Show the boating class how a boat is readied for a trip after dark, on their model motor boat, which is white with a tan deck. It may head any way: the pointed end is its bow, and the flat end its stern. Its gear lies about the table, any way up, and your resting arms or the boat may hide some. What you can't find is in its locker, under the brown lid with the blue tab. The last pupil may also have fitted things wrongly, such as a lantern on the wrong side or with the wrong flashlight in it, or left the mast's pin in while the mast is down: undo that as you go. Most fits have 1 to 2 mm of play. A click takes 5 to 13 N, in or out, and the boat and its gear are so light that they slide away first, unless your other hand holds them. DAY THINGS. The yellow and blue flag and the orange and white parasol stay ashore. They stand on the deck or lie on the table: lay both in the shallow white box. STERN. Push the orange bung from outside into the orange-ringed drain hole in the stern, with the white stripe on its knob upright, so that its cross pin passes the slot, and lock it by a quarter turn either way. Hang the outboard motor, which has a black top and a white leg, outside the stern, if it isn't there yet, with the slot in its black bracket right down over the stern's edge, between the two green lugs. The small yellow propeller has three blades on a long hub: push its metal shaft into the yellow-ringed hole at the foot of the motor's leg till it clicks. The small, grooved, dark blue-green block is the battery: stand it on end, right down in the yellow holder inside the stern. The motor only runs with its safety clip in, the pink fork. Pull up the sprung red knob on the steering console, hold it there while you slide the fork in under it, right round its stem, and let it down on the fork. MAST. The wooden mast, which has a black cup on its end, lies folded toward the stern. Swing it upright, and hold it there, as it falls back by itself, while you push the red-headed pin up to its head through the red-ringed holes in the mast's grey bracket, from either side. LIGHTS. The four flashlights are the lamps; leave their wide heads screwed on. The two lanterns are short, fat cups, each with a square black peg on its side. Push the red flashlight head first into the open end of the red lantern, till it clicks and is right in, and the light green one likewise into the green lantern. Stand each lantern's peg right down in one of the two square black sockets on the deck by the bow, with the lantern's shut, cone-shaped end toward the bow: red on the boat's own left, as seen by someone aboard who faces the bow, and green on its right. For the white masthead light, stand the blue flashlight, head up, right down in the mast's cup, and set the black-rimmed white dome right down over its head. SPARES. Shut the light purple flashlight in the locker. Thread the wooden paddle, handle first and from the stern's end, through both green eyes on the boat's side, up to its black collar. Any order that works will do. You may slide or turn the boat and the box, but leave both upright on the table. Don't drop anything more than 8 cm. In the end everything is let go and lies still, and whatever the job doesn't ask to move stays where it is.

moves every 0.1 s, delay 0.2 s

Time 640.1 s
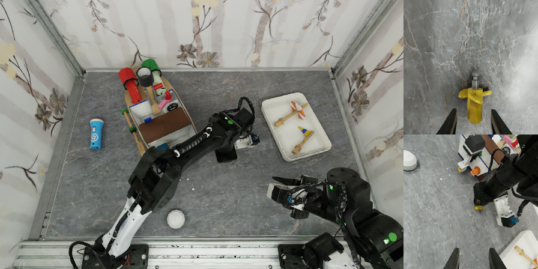C563 R546659290442563552526455585031 L519710329510599511519509402040

L502501500
hold
hold
hold
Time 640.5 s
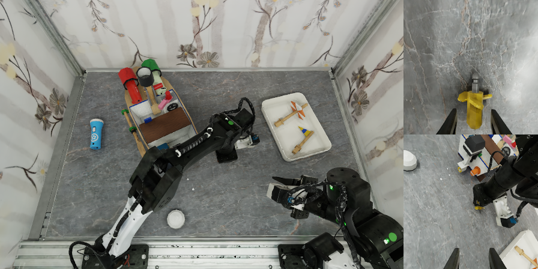C563 R546659290442563552526455585031 L519711329510599511520509402040

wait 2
L501499500500500500460
L500499500500500500460
L501499500500500500482
L500499500500500500483
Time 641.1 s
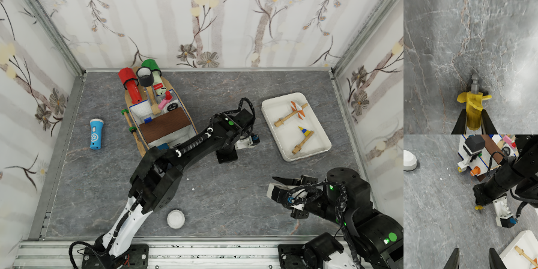C563 R546659290442563552526455585031 L519711329510599511520509402018

L501499500500500500483
L500499500500500500483
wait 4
L498484498
L497470497
L490460491501496498490
L482456485501493497490
L478457482501492496490
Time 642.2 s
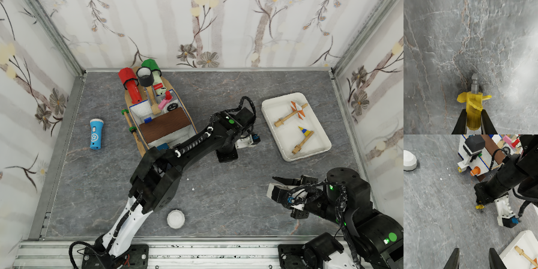C563 R546659290442563552526455585031 L519708329509599511520509402017

L477455480502490494490
L476458478503488492490
L474462474503486491490
L484471483503489492490
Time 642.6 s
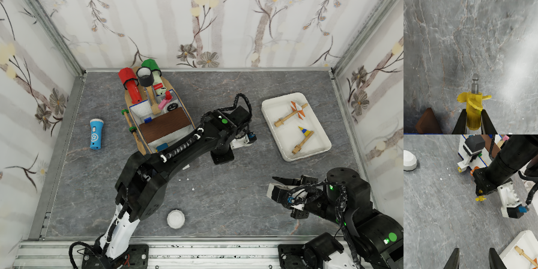C563 R546659290442563552526455585031 L512697322510599512529508405017

L487470486504488491490
L485472484504486490490
L478472478502484490490
L477466475503482488490
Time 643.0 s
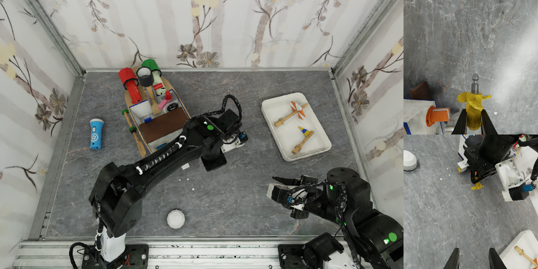C563 R546659290442563552526455585031 L507691316513598514538508408017

L479464476505481487490
L482471478504483489490
R490503511495506501500 L480474478504481488490
R480506521490511503500 L479476477503479488490
